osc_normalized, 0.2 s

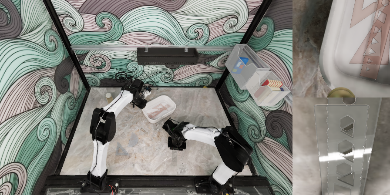R 200 -121 16, -1 -1 -100, -13 -99 1, 30. L 463 84 120, 31 -29 -91, -66 -75 1, 25. Camera -121 54 884, 65 1 -76, 1 -100 0

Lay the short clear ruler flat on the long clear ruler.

[0.001, 0.001, -0.009, 0.000, 0.000, 0.000, 0.41, 0.013, -0.170, -0.002, 0.000, -0.003, -0.089, 0.52]
